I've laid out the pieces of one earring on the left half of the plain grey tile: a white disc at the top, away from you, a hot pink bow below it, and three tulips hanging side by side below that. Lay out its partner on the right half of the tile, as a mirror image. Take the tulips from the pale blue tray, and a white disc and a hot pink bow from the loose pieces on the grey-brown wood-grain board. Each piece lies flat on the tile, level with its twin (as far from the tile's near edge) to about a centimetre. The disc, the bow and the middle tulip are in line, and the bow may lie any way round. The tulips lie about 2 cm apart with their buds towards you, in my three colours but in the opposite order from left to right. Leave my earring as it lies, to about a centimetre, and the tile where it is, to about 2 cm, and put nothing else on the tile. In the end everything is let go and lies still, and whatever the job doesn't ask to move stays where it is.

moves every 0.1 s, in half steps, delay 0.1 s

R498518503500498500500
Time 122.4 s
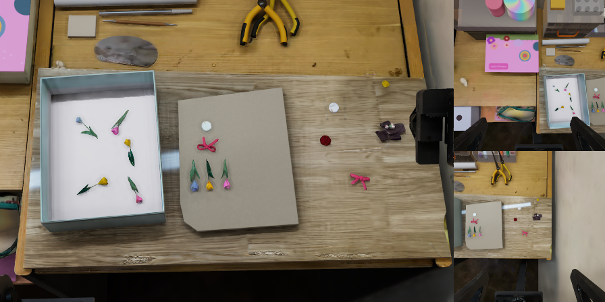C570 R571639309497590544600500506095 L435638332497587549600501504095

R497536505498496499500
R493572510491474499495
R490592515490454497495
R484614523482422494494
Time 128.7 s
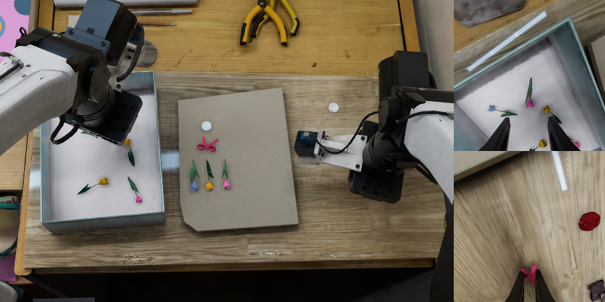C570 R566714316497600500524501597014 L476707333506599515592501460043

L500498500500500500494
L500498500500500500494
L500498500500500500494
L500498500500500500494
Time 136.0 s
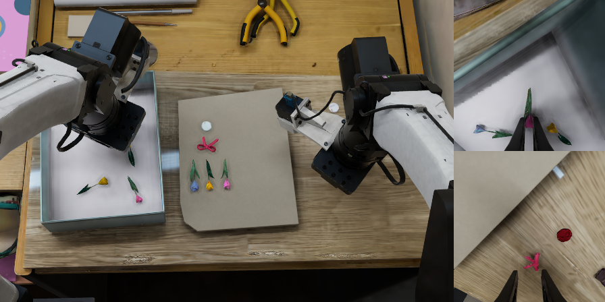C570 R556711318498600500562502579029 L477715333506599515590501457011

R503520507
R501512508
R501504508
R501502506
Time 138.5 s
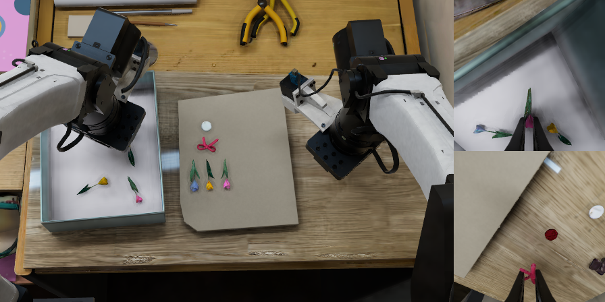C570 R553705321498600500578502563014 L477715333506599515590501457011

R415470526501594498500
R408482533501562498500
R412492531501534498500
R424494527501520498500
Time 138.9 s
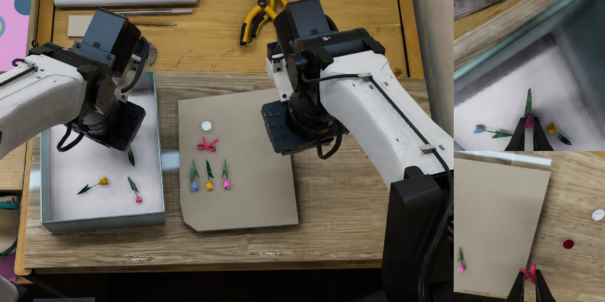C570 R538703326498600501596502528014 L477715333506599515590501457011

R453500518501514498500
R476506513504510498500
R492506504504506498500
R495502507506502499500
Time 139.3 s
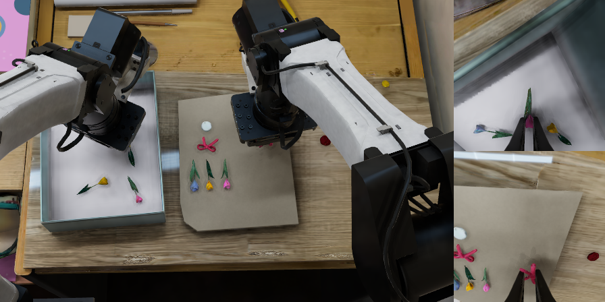C570 R530706329499600499598502521014 L477715333506599515590501457011

R497504505
R496508502
R496508502
R496508502
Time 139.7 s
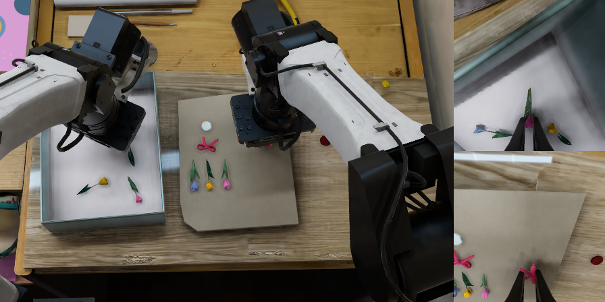C570 R530708329499600499598502520014 L477715333506599515590501457011

R497506505506498499500
R497506505506498499500
R497500505506498499500
R497496505506498499500
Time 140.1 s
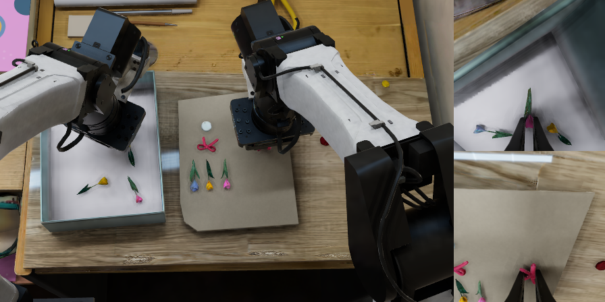C570 R530710329499600499598502520014 L477715333506599515590501457011

R497494505506498499500
R497494505506498499500
R497494505506498499500
R497494505506498499500
R496494502
R497494500
R499494502
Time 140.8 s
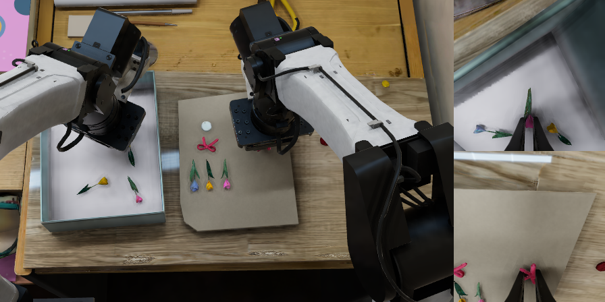C570 R530710329499600499598501521014 L477715333506599515590501457011

R499494502
R497494500
R499494502
R499494502
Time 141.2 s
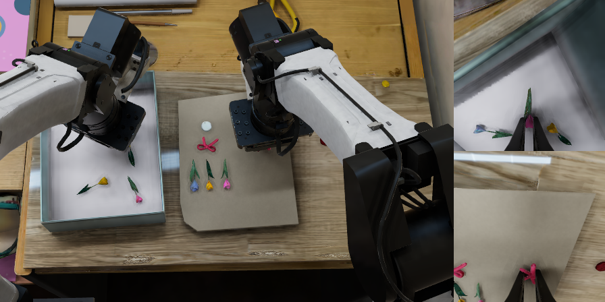C570 R530710329500600500598500521014 L477715333506599515590501457011

R496496502502500501507
R492498501
R493498503
R493498503
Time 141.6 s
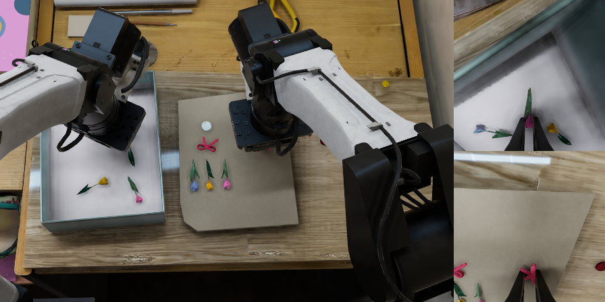C570 R530710329500600501598500521014 L477715333506599515590501457011

R495498504502502501514 L500488500
R495498504502502501512 L500474500
R494482501500502503507 L500446500
R498468499 L500416500
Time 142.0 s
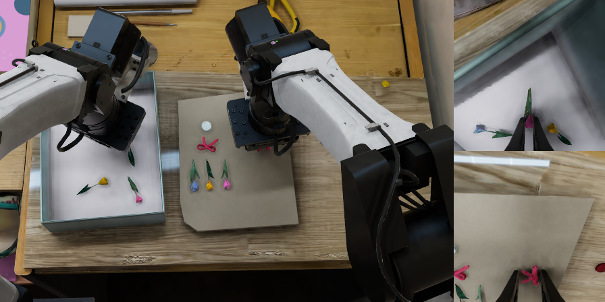C570 R530710329500600502598499521026 L476715333505599514590501457011

R503436500 L504374505504490498500
R505404503499504502500 L503346507507480497500
R541402525500512503500 L525354489503466500500
R583416539499518502500 L544376465499456502500
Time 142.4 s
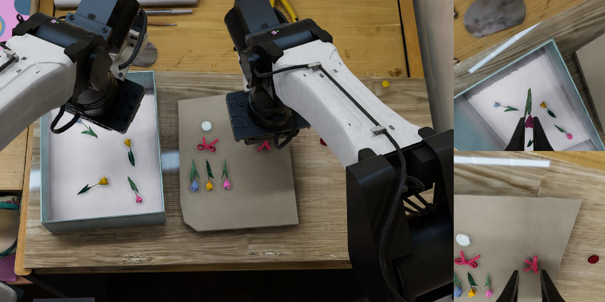C570 R529703331500600503598500521026 L478698335507598517592501461011

R622464545494522498500 L577440440493446503500
R639502550491524499500 L593488431495438504500
R622534542490516497500 L603518434498432503500
R601556537488510499500 L609528447502428504500
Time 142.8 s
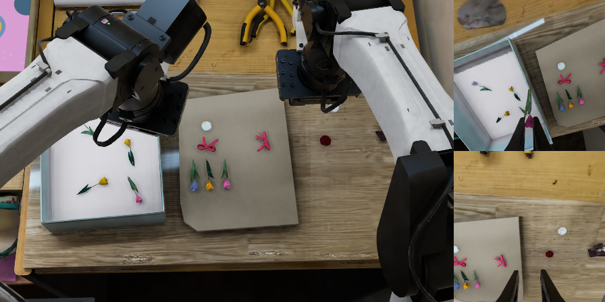C570 R546696341499600506600501506026 L494690326504599516597500477011

R568562526491502499500 L609528460506436502500
R546558525 L610520470510444500500
R525546520 L601516478511458498500
R515542513 L592516484511468498500
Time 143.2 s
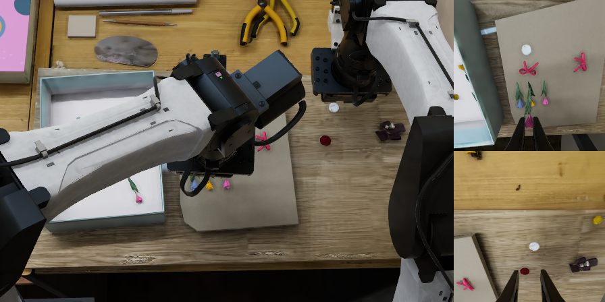C570 R556704344500600503600500502026 L513697315498599514600503498011

R512534504 L567524491510476500500
R513528499 L547530499510482500500
R512522496 L524530507510486500500
R512520496493498500500 L511524515510490500500
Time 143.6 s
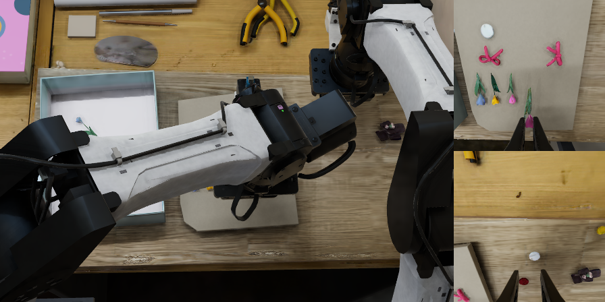C570 R556706346499600505600500503026 L525704311497599515600502506011

R512520494493500500500 L504518515508494499500
R511516495493500500500 L496518512506496502500
R507506497 L495516511505496503500
L495516511507496505500
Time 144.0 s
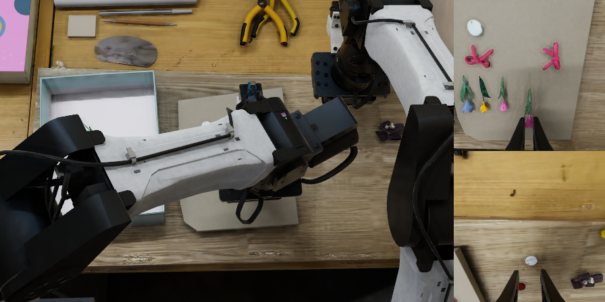C570 R558709345500600502600500503026 L526707312498599516600500508011

R500494500 L493516510507496505500
R500494500 L490516507507496505500
R500496500 L490516507504496505500
L491514509504496505500
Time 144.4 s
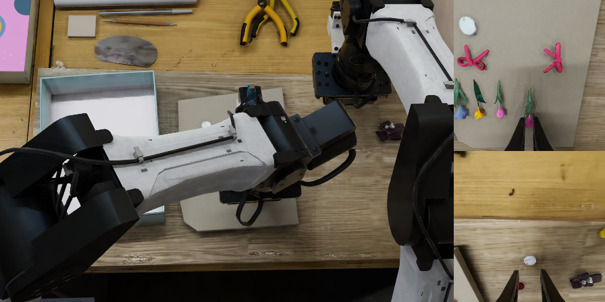C570 R558709345500600502600500504026 L526709312498599516600500509011

L493508510505498503500
L491504509505498503500
L491502509504498505500
L491500509504498505500
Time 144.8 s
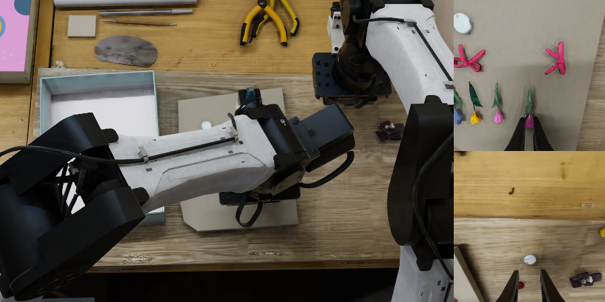C570 R558709345500600501600500504026 L526711312499599516600500509011

L491498509504498505500
L493498507505498503500
L495498507
L497498505
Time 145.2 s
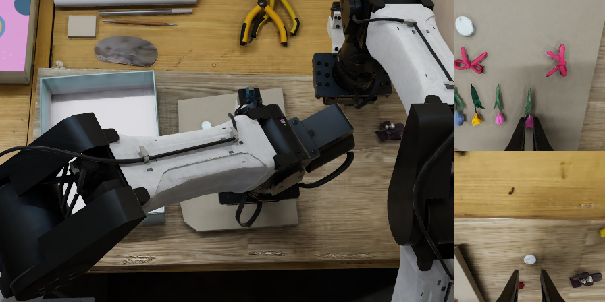C570 R558709345500600501600500504026 L526711312498598518600501509011

L498498503
hold
hold
hold
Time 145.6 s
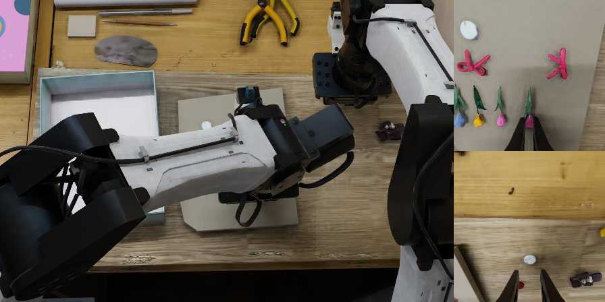C570 R558709345500600501600500504026 L526711313497598519600501509011

L502502497
L503506495
L502506497499498502514
L502506497499498502507
L504504498
L504500498
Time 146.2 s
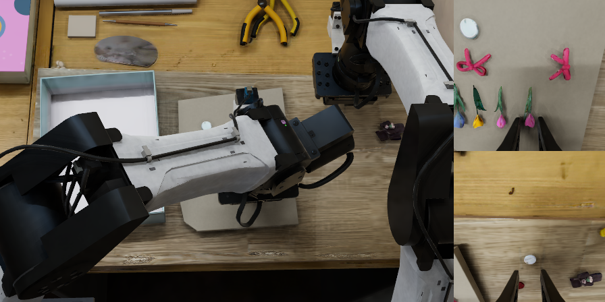C570 R558709345500600501600500504026 L525712313496598518599502511020

L506498499
L506498499
L506498499
L504482498
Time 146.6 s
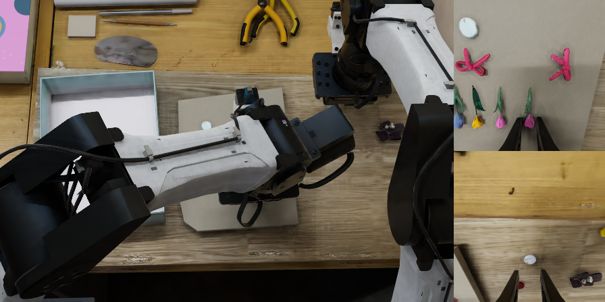C570 R558709345500600501600500504026 L526712313496598518599502511018

L501466498
L501438498
L498416499
R500512500 L462402498
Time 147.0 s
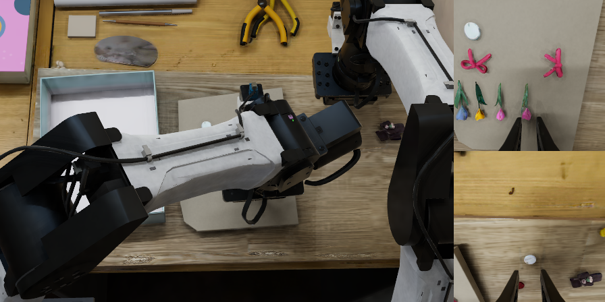C570 R558709345500600501600500504026 L527708313495598518599503511018

R501522498 L426396497
R501530498 L380420496500528497500
R502540494 L350456501499554502500
R501538491 L351488500495588504500
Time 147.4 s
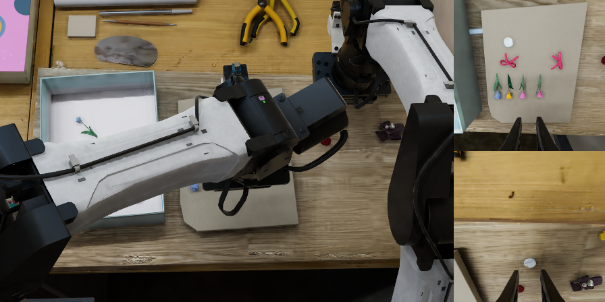C570 R558710346500600503600500504026 L516695313497598520600501507018

R501534491 L380496500496616499500
R500526493 L406494502496636495504
R500520493 L413492502497646490500
R500520490 L408498501500638490500
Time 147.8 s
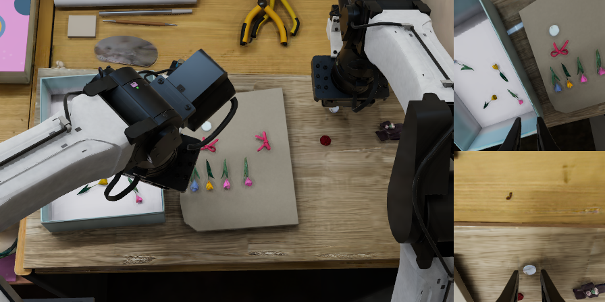C570 R558712346499600503600500504026 L492694313501599514592505462020

R500520490 L399506497500628490500
R500520490496500499495 L420536492500596490500
R500518490496500499495 L453560491503568490500
R500512493497500500494 L491572491503546490500
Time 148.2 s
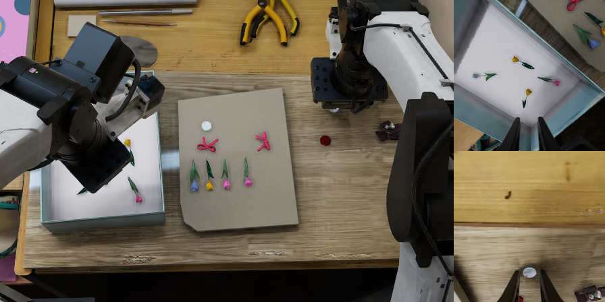C570 R558714346500600502600500504023 L474697314506599508566502425022

R500504497500500500494 L512566501506528487500
R501504498500500500494 L518548516508516486500
R502504497500500497494 L518536516508508486500
R503502495498500499494 L517518514508506486500
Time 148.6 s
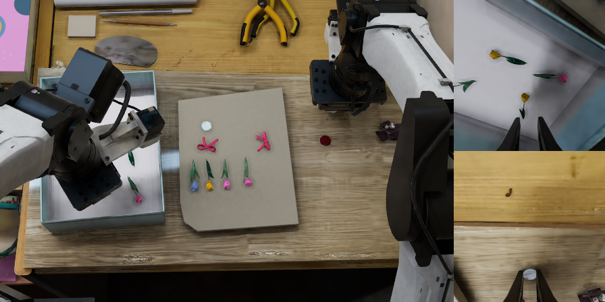C570 R558714345499600502600501504015 L472707312507600505554501416022

R502502494498500499495 L515508510506504487500
R501502496498500499495 L513504506504502488500
R501504496498500499495 L510504503504502488500
R501504496498500499507 L510504500501502488500
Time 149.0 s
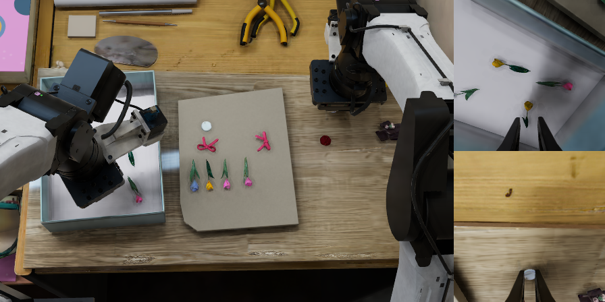C570 R558714345499600502600501504014 L473709313509599508553502415022

R501502496 L508504499501502488500
R501502496 L508500499501502491500
R502502497 L507498500502502494500
R502502497 L504496501
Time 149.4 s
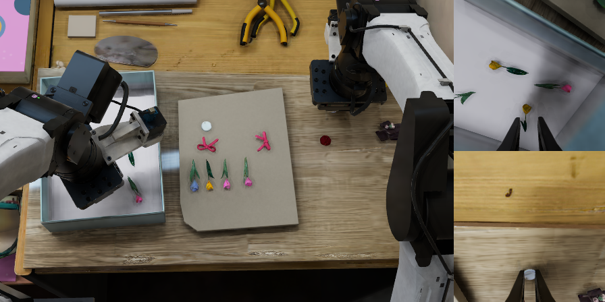C570 R558714345499600502600501504014 L474710313512599507553500415022

R502504497 L503496502
R502502497 L502496501
R502502497
R502502497
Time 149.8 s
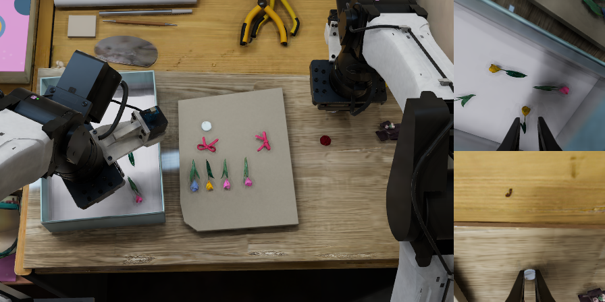C570 R558714345499600502600501504014 L475709313514599508552500415022

R501502498
R502504497
R502502497
R502490497 L496512502499494502500
R502476497 L495522504499486502500
R502446497498498499500 L495530504499488502500
R502416497498496499500 L495534507499490502500
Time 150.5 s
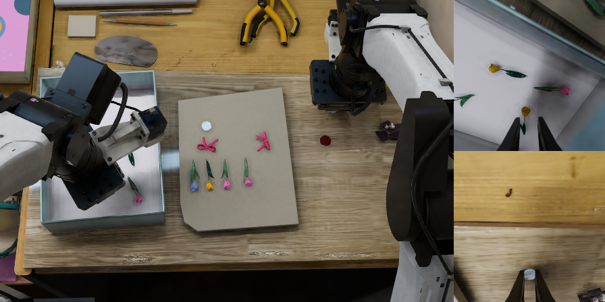C570 R558714345499600502600501504014 L475710313514599509554500416022

R477382494501490498500 L495528507499494502500
R455358495506484499500 L497520508
R412384479507478500500 L497512508
R373418469507474500500 L497510505
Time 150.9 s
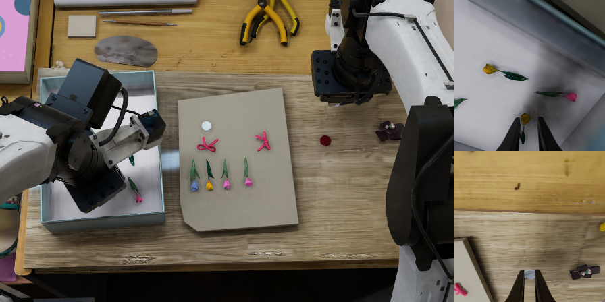C570 R555704344499600499600501507014 L474713313514599509555500416022

R366456461504476501500 L496510502
R376478461503484500500 L494510501
R414494473 L494510501498496503495
R436504487506502502500 L494508501499496502495
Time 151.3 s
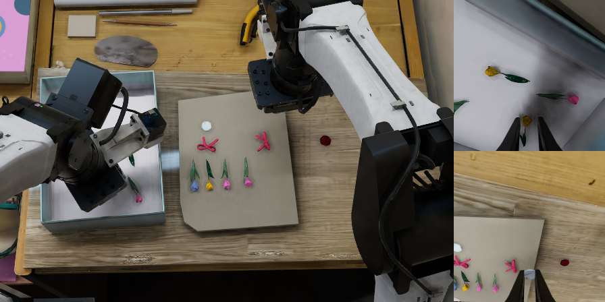C570 R534701338499600499597501523014 L475714314514599509555500417021

R464510502509504501500 L496506502500498503494
R482512512509506501500 L496502502500498503494
R490506517509504501500 L499502502502500501494
R490504515509502501500 L500500500500500500495
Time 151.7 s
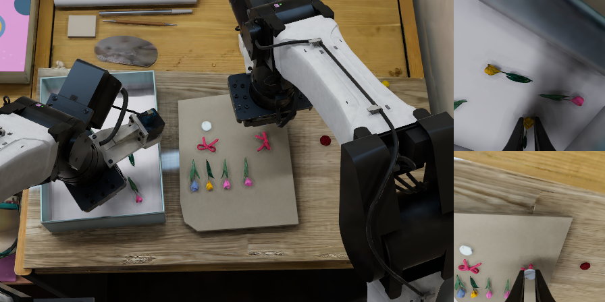C570 R529705335500600498598501521014 L474715314513599509557500418012

R491506513507502500500 L500500500500500500495
R492506511 L500500500500500500495
R492504511 L500500500500500500495
R492506511 L500500500500500500495
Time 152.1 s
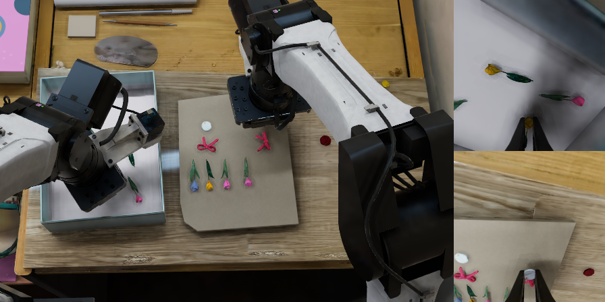C570 R529707336499600500598501521014 L474715314513599509557500418010

R491506509 L500500500500500500507
R491506509
R490500510
R491494509
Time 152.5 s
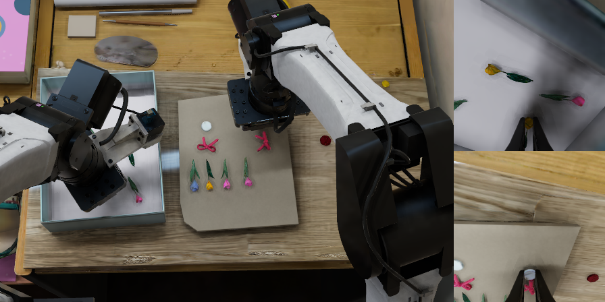C570 R529710336499600500598501520014 L474715314513599509557500418010

R490492510
R491490509
R491490509
R491490509
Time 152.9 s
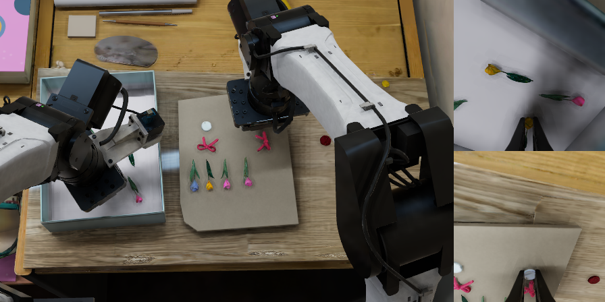C570 R529710336499600500598501520014 L474715314513599509557500418010

R494490508
R496490509
R497492508
R499496504
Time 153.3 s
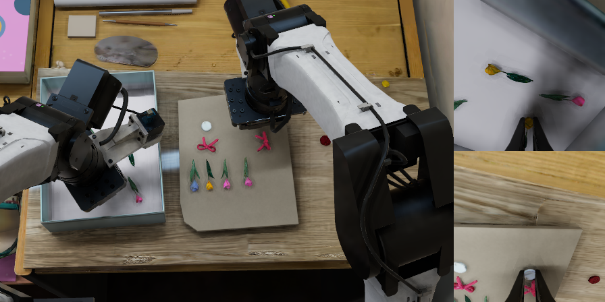C570 R528709337499600501598500520014 L474715314513599509557500418010

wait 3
R500504497
R499508494
R501508496499498502514
R501508496499498502512
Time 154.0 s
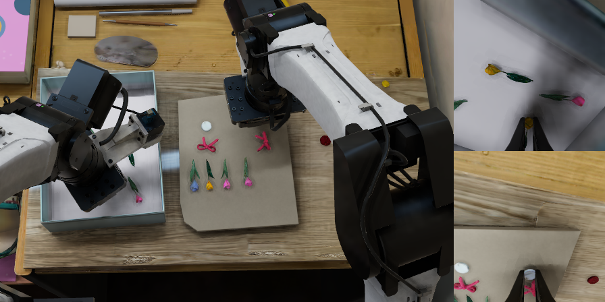C570 R528709337499600502598500520016 L474715314513599509557500418010

R500508493497498500507
R500508493
R500508493
R500508493
R500492493 L500486500
R500476493 L500474500
R502446494 L500444500500508500500
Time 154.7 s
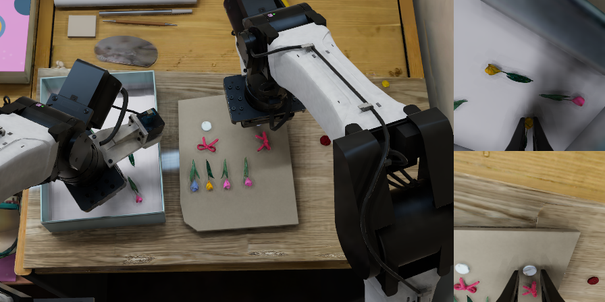C570 R528709337499600502598500520026 L474715314513599509557500418010

R501418496 L503414502501518498500
R514384490508502503507 L511374505503550500500
R529364476512504504507 L517354497500582500500
R564364452519508504519 L552384483495610504500
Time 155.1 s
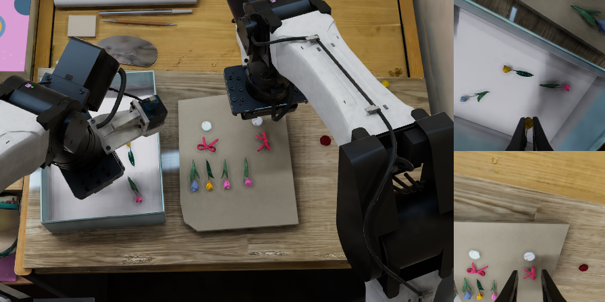C570 R528701337499600502598500520030 L475702317513599510547503412010

R591376437525512506515 L585422467491630506500
R619408422527514504525 L610478455486642510500
R623430428532514503517 L618508458486644510500
R616442437537512504524 L617518470491642506500
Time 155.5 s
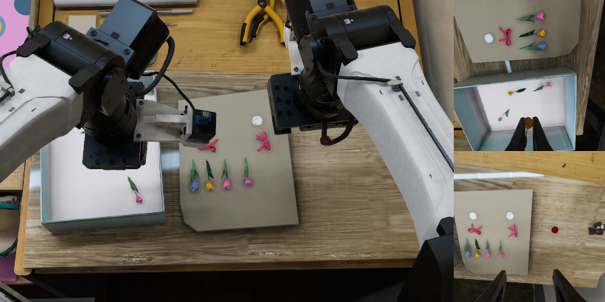C570 R542684325497599512599501514059 L488691317513599501488503401010

R610442445540510502516 L621516478494642501500
R599444457538508502518 L630514482497638498500
R588448462533504502510 L632516483497636498500
R569458468526500501510 L623518482497618498500
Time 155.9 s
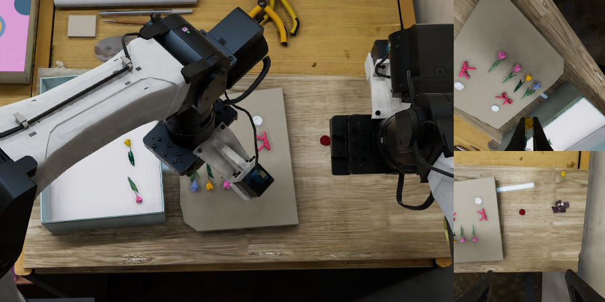C570 R561677314499596528600500504085 L509695316507599492428500431010

R555466471522496501505 L607522480497600500500
R537472479516494502505 L577528481496568502500
R525476486513494502500 L556534483495544504500
R510482493509494501500 L526536484495526504500
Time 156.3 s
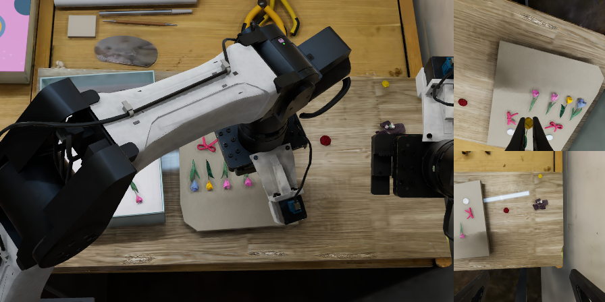C570 R571672309500593536600500501093 L528701316504599490405501470010

R502488494506494502500 L512534486495514504500
R498490496506496502500 L505524489497510500500
R498490496506498502500 L502522487496508502500
R498490496 L499524484495508504500
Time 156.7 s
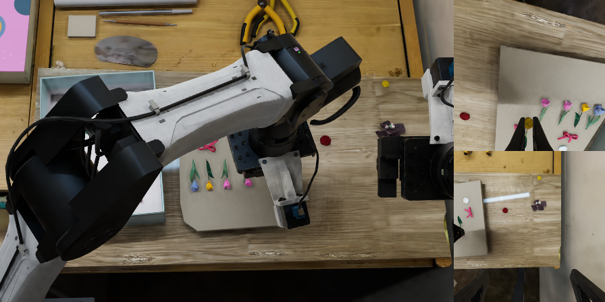C570 R572672309499593536600500503094 L530705316504599490403501475010

R498490496506498502500 L499524484495506504500
R500490497 L497524483495506504500
R500494500 L497524483495506504500
L499522484495506504500
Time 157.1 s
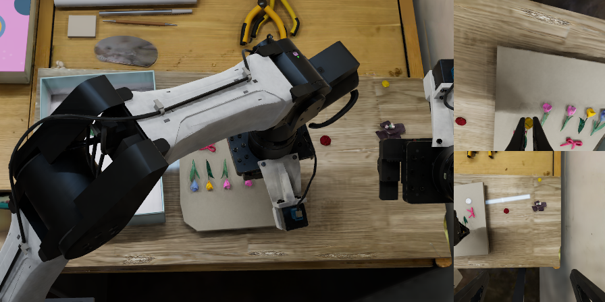C570 R572671308498592539600500504094 L530708316504599490403501476010

L499522484495506504500
L497518483495506504500
L496514482495506504500
L496510482495506504500
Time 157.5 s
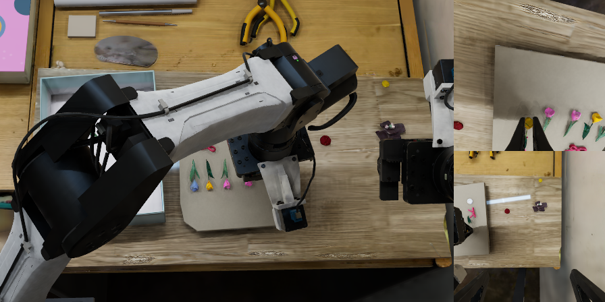C570 R572671308498592539600500505094 L530710316504599490403501476010

L497508483495506504500
L497506483495506504500
L496506482495506504500
L497506483495504504500
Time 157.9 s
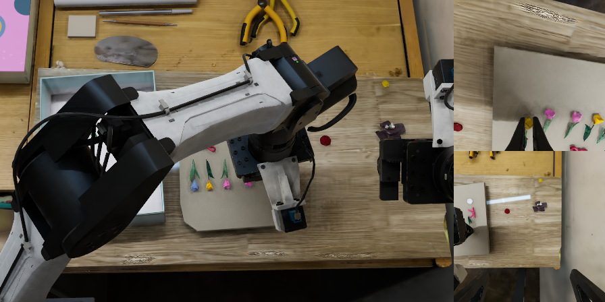C570 R572671308498592539600500505094 L531710316504599490403501477010

L495504487495504504500
L495504489495502504500
L495500494
L498498496
